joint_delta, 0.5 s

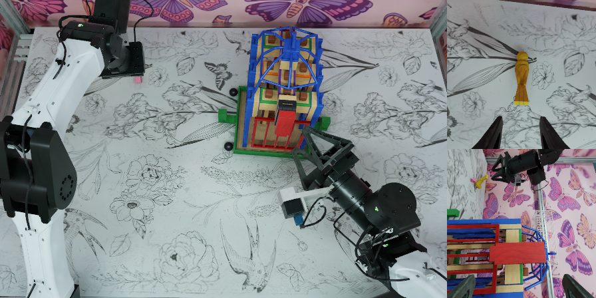R joints 19 62 12 52 -20 -89, 294 -141 223, 77 64 4, -2 -3 100, 91. L joints -10 128 115 -52 -6 -14, 535 222 123, 43 2 -90, 9 -100 1, 42. Camera 3 2 866, 40 0 -92, 0 -100 0

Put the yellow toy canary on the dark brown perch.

R500498500499500500501 L503535504529503503499
